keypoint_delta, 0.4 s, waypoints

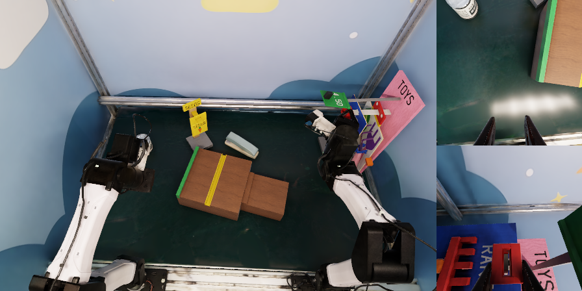R 416 652 556, 49 2 87, 3 -100 0, 27. L -239 728 362, 5 93 37, 99 0 -14, 33. Camera 963, -1 83 56, 100 1 0

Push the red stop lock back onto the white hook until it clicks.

R501500500500488500500511500 L500500500504500499496500501
